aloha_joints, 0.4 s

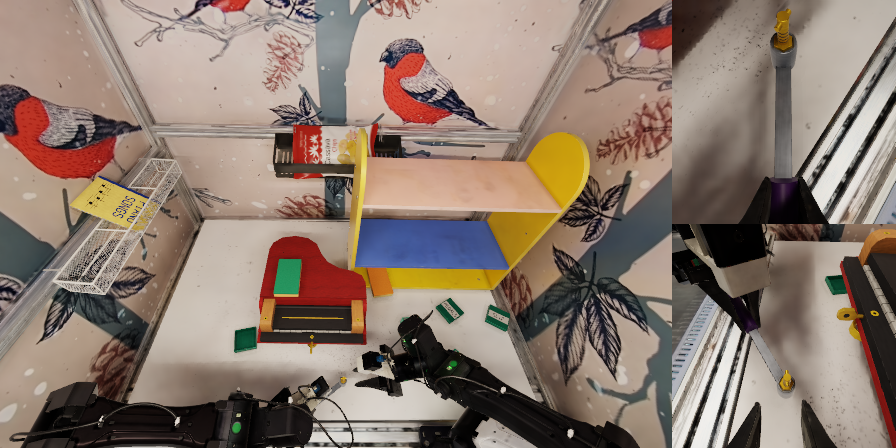R joints 40 59 24 -11 -45 -36, 120 -52 127, -7 86 -51, 100 8 -1, 28. L joints -87 57 27 -29 -18 -26, 64 71 82, 33 -47 -82, -82 -57 -1, 18. Camera -50 21 875, 67 -1 -75, 0 -100 2
[-1.523, 0.988, 0.470, -0.505, -0.306, -0.455, 0.19, 0.694, 1.032, 0.427, -0.195, -0.780, -0.628, 0.30]

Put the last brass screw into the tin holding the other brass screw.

[-1.523, 0.988, 0.470, -0.505, -0.308, -0.455, 0.00, 0.836, 1.207, 0.387, 0.121, -0.668, -0.486, 0.30]
